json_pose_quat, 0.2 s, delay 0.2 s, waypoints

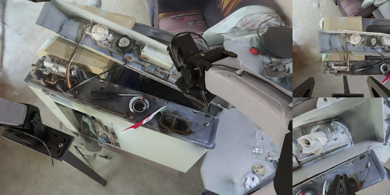R 275 -106 104, 37 -11 -92, -44 -89 -7, 7. L 268 355 326, 47 0 -88, 2 -100 0, 92. Camera -76 -77 705, 42 16 -89, 36 -93 0
{"right": {"position": [0.275, -0.106, 0.104], "rotation": [0.012, 0.954, -0.229, 0.194], "gripper": 0.007}, "left": {"position": [0.268, 0.355, 0.326], "rotation": [0.000, -0.970, -0.008, -0.245], "gripper": 0.092}}

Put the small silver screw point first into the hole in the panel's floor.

{"right": {"position": [0.330, -0.060, 0.130], "rotation": [-0.059, 0.930, -0.086, 0.352], "gripper": 0.003}}
